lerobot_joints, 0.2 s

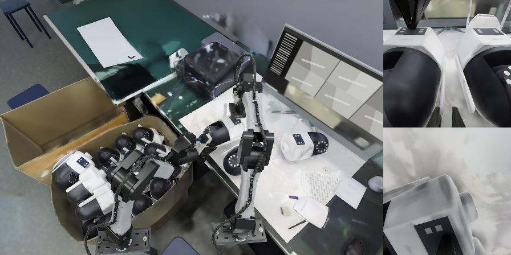R joints -8 127 125 -77 -4 -10, 470 -289 143, 20 4 -98, 3 -100 -4, 0. L joints -41 118 52 54 27 4, 341 -164 102, 37 -91 -20, -92 -38 3, 14. Camera -126 -44 981, 55 -3 -83, -7 -100 -1
{"right_j1.pos": -8.4, "right_j2.pos": 127.2, "right_j3.pos": 124.8, "right_j4.pos": -76.6, "right_j5.pos": -4.2, "right_j6.pos": -9.8, "right_grip.pos": 0, "left_j1.pos": -40.8, "left_j2.pos": 118.5, "left_j3.pos": 51.7, "left_j4.pos": 53.5, "left_j5.pos": 26.7, "left_j6.pos": 3.9, "left_grip.pos": 15}

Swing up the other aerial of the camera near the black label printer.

{"right_j1.pos": -8.3, "right_j2.pos": 128.7, "right_j3.pos": 125.3, "right_j4.pos": -77.7, "right_j5.pos": -4.0, "right_j6.pos": -10.2, "right_grip.pos": 0, "left_j1.pos": -39.8, "left_j2.pos": 119.5, "left_j3.pos": 49.9, "left_j4.pos": 56.4, "left_j5.pos": 28.4, "left_j6.pos": 5.4, "left_grip.pos": 16}
